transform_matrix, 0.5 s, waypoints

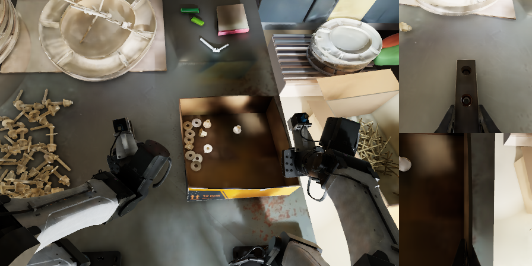R 247 -293 69, 44 4 -90, 8 -100 0, 3. L 289 125 52, 78 19 -60, 25 -97 1, 29. Camera 12 9 717, 43 -9 -90, -4 -100 9
right matrix: 0.893 0.078 0.443 0.247 0.068 -0.997 0.037 -0.293 0.444 -0.003 -0.896 0.069; gripper: 0.003
left matrix: 0.579 0.247 0.777 0.289 0.158 -0.969 0.191 0.125 0.800 0.012 -0.600 0.052; gripper: 0.029

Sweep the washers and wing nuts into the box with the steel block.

right matrix: 0.866 0.062 0.496 0.260 0.079 -0.997 -0.014 -0.300 0.494 0.052 -0.868 0.060; gripper: 0.000
left matrix: 0.600 0.247 0.761 0.287 0.142 -0.969 0.203 0.127 0.788 -0.014 -0.616 0.036; gripper: 0.019
